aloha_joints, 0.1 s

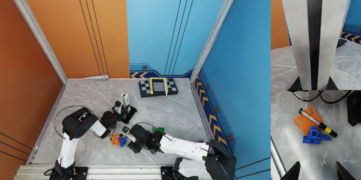R joints 60 70 36 -21 -1 0, 154 -43 89, 28 49 -82, 86 -50 0, 61. L joints -39 125 43 81 -5 -1, 403 1 105, 83 -56 -2, -56 -83 3, 34. Camera -126 -66 896, 64 0 -77, 0 -100 0
[-0.675, 2.176, 0.746, 1.408, -0.086, -0.024, 0.37, 1.039, 1.226, 0.633, -0.372, -0.009, -0.002, 0.66]

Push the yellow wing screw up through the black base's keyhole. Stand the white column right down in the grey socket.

[-0.675, 2.186, 0.745, 1.367, -0.095, -0.013, 0.22, 1.039, 1.226, 0.633, -0.371, -0.009, -0.002, 0.68]
